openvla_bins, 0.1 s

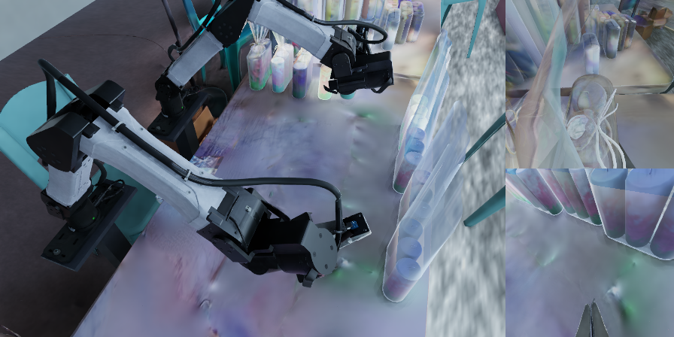R 146 135 586, 73 8 68, 28 88 -39, 0. L 282 -282 892, 36 -45 82, 93 26 -27, 40. Camera 606, -8 -66 -75

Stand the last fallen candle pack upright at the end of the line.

128 128 128 128 128 128 0 128 131 133 127 128 128 0
